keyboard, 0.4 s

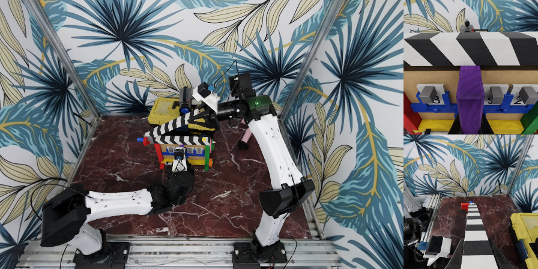R -25 471 442, -94 33 6, 6 1 100, 24. L -66 671 414, 2 17 99, 100 -1 -2, 16. Camera 898, 1 79 62, 100 -2 0

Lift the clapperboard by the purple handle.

R> d21 f79 e1 l1 x6 L> a1 w1 x16
